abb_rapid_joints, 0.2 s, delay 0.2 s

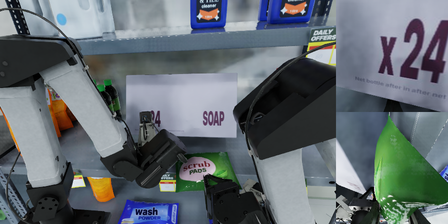R joints 96 125 15 83 70 115, 128 -32 21, 90 40 -15, -14 -7 -99, 38. L joints -70 94 21 23 -79 -48, 236 143 83, 97 21 -15, 21 -98 -1, 0. Camera -249 1 419, 89 14 -44, 13 -99 -6
T_ROB_R: MoveAbsJ [96.1,125.4,15.4,83.0,70.2,115.2], vmax, fine, tool0;
T_ROB_R: g_MoveTo 38.3;
T_ROB_L: MoveAbsJ [-70.4,93.6,21.3,23.0,-78.8,-48.0], vmax, fine, tool0;
T_ROB_L: g_MoveTo 0.0;

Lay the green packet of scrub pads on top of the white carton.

T_ROB_R: MoveAbsJ [109.0,112.8,16.2,59.4,72.8,115.9], vmax, fine, tool0;
T_ROB_R: g_MoveTo 0.0;
